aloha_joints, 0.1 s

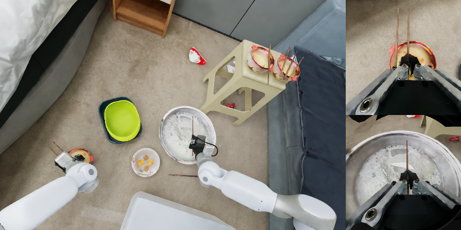R joints -8 74 -80 76 94 8 47, 550 38 123, 71 19 -67, 26 -97 0, 6. L joints 83 -20 3 -94 -126 -24 -45, 220 585 77, 18 47 -87, 94 -35 0, 6. Camera 194 302 1025, 43 -11 -90, 29 -92 26
[1.450, -0.344, 0.056, -1.633, -2.196, -0.415, -0.781, 0.06, -0.135, 1.291, -1.389, 1.318, 1.637, 0.140, 0.825, 0.05]

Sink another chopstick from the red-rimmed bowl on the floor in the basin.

[1.450, -0.344, 0.056, -1.633, -2.196, -0.415, -0.781, 0.02, -0.189, 1.335, -1.393, 1.192, 1.620, 0.170, 0.767, 0.02]
